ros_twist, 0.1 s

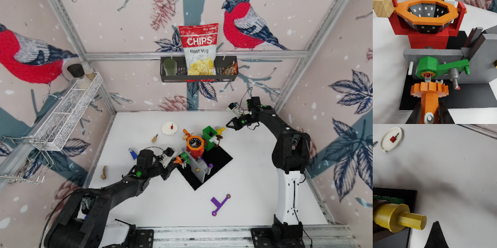R 535 -186 94, 28 63 -73, 66 -68 -33, 0. L 303 121 82, 50 -71 -49, -80 -59 4, 20. Camera -51 62 798, 65 0 -76, -1 -100 -1

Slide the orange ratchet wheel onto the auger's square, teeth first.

right_twist: {linear: {x: 0.006, y: -0.002, z: 0.045}, angular: {x: -0.08, y: -0.08, z: -0.02}}
right_gripper: {position: 0.000}
left_twist: {linear: {x: 0.010, y: -0.009, z: 0.017}, angular: {x: -0.02, y: -0.09, z: -0.09}}
left_gripper: {position: 0.000}
